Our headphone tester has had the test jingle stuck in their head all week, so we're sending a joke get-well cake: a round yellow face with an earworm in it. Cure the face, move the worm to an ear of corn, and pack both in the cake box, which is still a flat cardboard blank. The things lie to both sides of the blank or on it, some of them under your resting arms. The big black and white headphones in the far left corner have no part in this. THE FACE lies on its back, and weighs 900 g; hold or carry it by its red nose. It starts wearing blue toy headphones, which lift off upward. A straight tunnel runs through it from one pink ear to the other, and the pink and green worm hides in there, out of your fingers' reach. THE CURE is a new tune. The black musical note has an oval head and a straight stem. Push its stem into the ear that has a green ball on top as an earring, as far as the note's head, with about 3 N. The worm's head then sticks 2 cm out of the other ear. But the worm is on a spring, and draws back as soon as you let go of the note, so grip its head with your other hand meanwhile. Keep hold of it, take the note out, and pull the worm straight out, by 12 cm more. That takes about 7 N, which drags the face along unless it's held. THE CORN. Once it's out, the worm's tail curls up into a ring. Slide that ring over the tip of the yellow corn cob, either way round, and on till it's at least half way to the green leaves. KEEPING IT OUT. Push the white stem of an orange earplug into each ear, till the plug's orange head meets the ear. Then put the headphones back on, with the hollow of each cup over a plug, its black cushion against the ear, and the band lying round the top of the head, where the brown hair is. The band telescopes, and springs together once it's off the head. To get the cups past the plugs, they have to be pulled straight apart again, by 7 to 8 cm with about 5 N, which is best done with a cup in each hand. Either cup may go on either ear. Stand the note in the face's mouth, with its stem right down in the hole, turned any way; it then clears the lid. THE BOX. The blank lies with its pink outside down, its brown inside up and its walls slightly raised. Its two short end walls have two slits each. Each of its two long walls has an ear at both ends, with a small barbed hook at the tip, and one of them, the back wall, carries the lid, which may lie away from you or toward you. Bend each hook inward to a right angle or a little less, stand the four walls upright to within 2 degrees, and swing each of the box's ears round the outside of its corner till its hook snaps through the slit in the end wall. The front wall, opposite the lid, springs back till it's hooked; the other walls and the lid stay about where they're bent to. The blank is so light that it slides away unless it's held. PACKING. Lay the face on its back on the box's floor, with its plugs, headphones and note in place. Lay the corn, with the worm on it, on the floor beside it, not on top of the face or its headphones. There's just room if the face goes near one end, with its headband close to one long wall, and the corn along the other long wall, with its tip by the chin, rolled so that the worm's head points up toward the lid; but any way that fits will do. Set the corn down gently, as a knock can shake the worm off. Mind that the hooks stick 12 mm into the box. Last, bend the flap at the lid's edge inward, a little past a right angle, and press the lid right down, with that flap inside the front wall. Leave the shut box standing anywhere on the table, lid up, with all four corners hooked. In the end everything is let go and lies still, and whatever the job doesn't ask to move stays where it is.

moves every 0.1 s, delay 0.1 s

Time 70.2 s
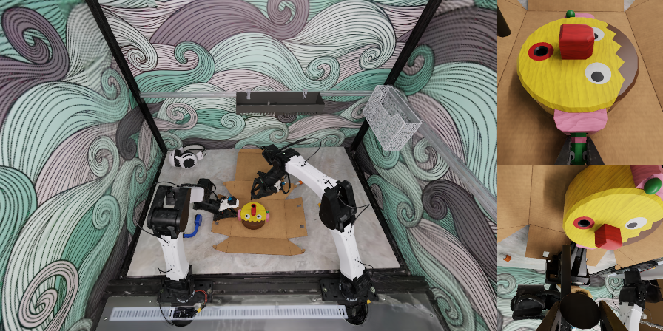C550 R507690366438575477537502407032 L490718360582557495496496400011

R513512493495502491490
R513512493495502491490
R513512493495501492490
R513512493495501492490
R513512493495501492490
R513512493495501492490
R513512493495501492490
R512511494496501492490
R510509496496501494490
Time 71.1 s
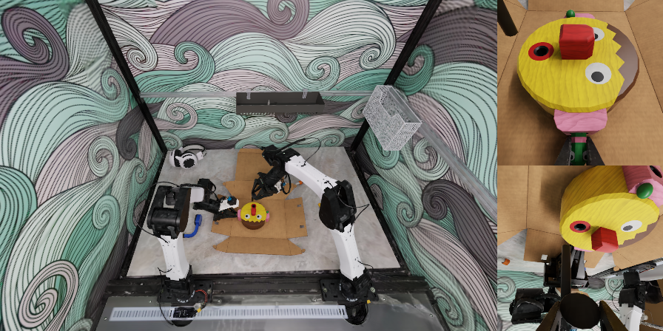C550 R508691365440577476537499407032 L490718360582557495496496400011

R507506497498501496490
R504503499
R504502499
R504502499
R503502499
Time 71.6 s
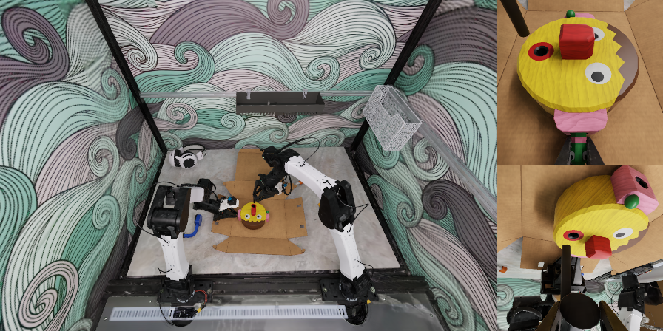C550 R509692365443578475536497407032 L490718360582557495496496400011

R503502499
R503502499
R503501499
R503501499
R503501499
R503501499
R503501499
R503501499
R502501499
R502501499
R502501499
R502501499
R502501499
R502501499
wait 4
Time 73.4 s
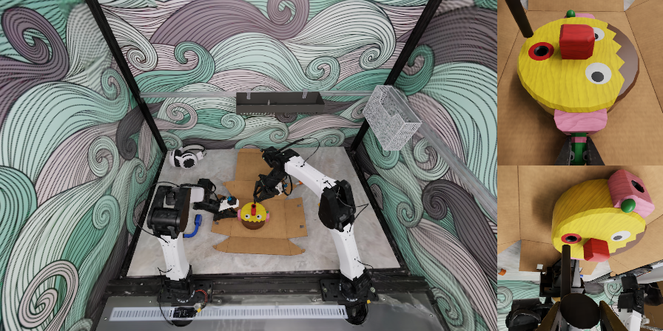C550 R510693364444579474536495407032 L490718360582557495496496400011

hold
R500498500
R500497501
R500497501
R499499499
R497500498
R497502497
R496501498
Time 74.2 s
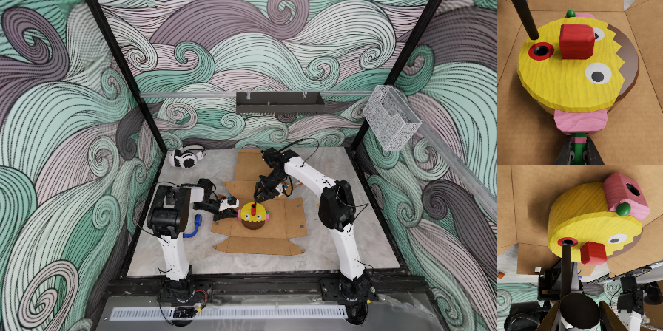C550 R510694364445579473536493407032 L490718360582557495496496400011

R494499497
R493497497503500502490
R493495498503499503490
R493494498503499503490
R493494498503499502490
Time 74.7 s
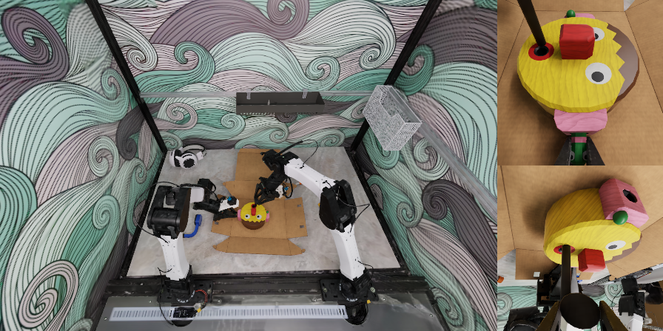C550 R510696363445579473534492406032 L490718360582557495496496400011

R493494498503499502490
R493494498503499502490
R494494498503499502490
R494494498502499502490
R494494498502498502490
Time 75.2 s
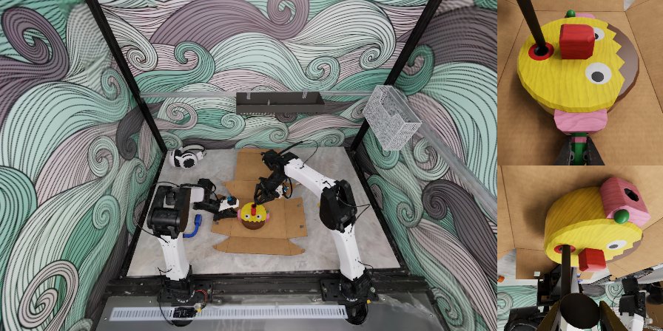C550 R510696363444579474534493406032 L490718360582557495496496400011

R494494498502498502490
R494494498502498502490
R494494498502498502490
R494494498502498502490
R494494498502498502490
R495494499502498502490
R496494500
R498494502
R499494503
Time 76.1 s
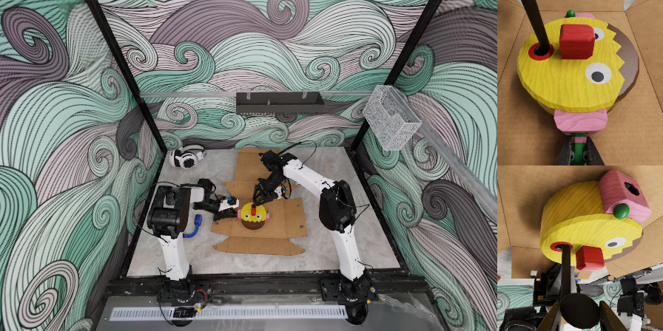C550 R509696362445579473535493407032 L490718360582557495496496400011

R499494503
R499494503
R499494503
R499494503
R499495503
R500496502
R500497502
R500497502
R500497502
R500497501
R500497501
R500497501
R500497501
R500497501
R500497501
R500497501
R500497501
R501497501
R500497502502501499490
R499497503503501498490
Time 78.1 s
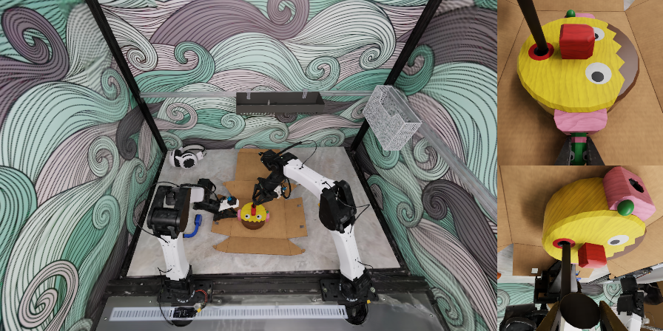C550 R508696362444578473536494407032 L490718360582557495496496400011

R500497503503501498490
R500498502
hold
hold
hold
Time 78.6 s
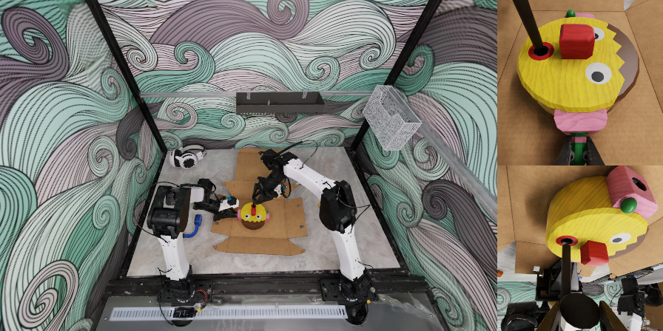C550 R508695363444579475536496407032 L490718360582557495496496400011

hold
hold
hold
hold
hold
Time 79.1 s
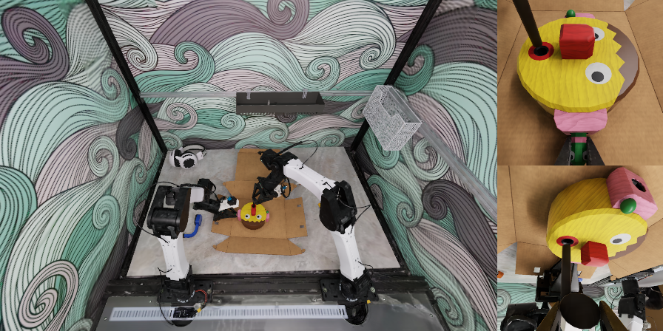C550 R508695363445580476536497407032 L490718360582557495496496400011

hold
R498501500
R497502499499500499490
R497502499
R498502499
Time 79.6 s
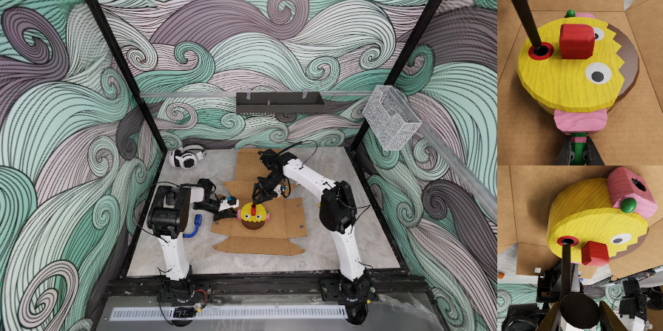C550 R508695363445580477535497406032 L490718360582557494496496400011

R500505498
R501506498
R501506498
R501506498
R501506498
R501506498
R501506498
R501506498
R501506498
R501505499
R500505499
R500505499
R500505499
R500505499
R500505499
R500505499
R500505500
R500505500
R500505500
R501506499
R502508498499500501490
R502508498
R503508497
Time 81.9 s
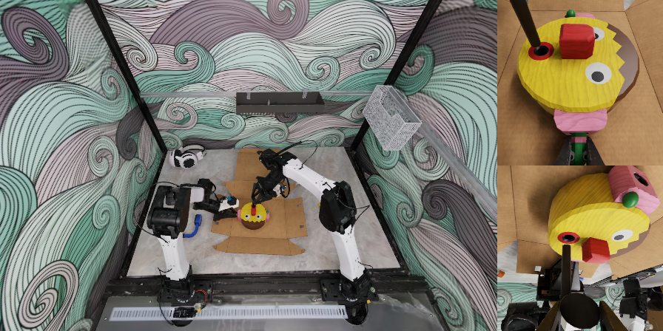C550 R508695362445580476535496406032 L490718360582557494496496400011

R501502499
hold
hold
hold
hold
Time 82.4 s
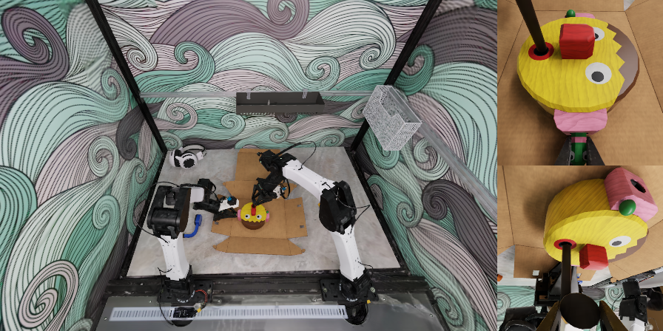C550 R508696362446580476535496406032 L490718360582557494496496400011

hold
R501497499
R501497499
R501496499
R501495499
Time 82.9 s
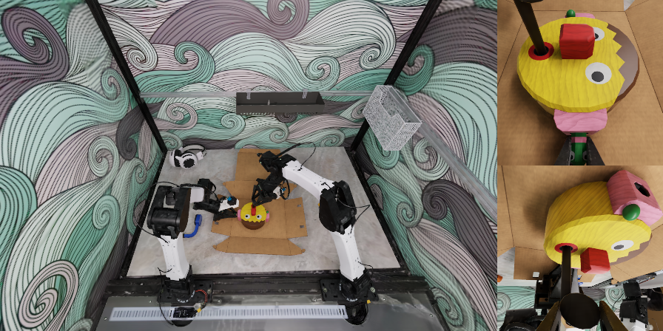C550 R508698362445580476535496406032 L490718360582557494496496400011

R501495499
R501495499
R501495499
R501495499
R501495499
R501495499
R500495499
R500496498
R500496498
R500497499
R500497499
R500497498
R500497498
R499497498
R500497499
R500497499
R500497499
R499497498
R500497499499499502490
R502498500498499504490
R501499499498499504490
R501501499498499504490
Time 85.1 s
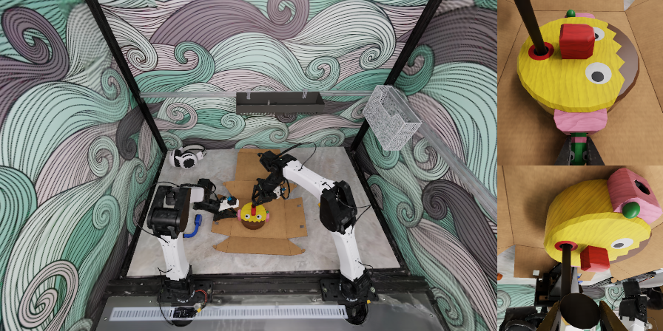C550 R508697362444579476535496407032 L490718360582557494496496400011

R500503499
R500505499
R500505499
R500505500
R501505500
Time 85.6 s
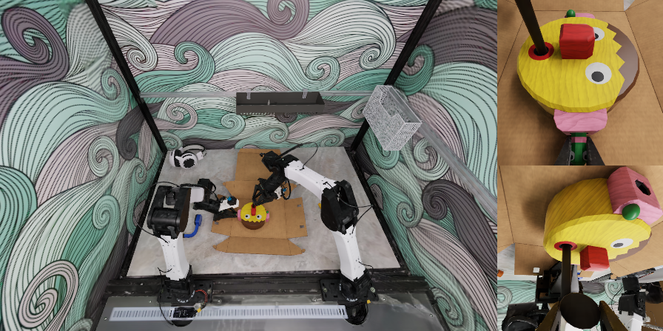C550 R508697362441577475535496406032 L490718360582557494496496400011

R501505500
R501505500
R501505500
R501505500
R501505500
R501505500
R501505500
R501505500
R501505500
R501505500
R501505500
R501505500
R501505500
R501505500
R501504500
R501504499
R501504501
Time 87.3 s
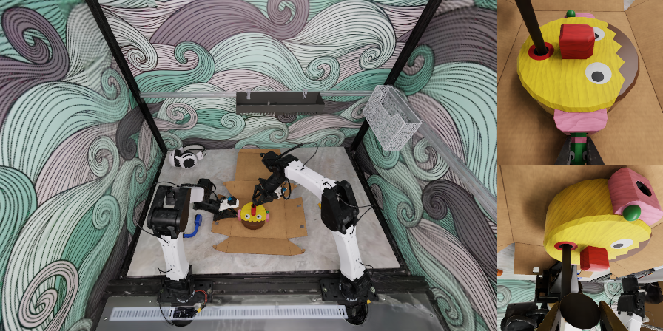C550 R508697362441577475536497407032 L490718360582557494496496400011

R501503502
R501503503500500498490
R500503504
R500502504
R500502504
R500503504
R500504504
R499504505
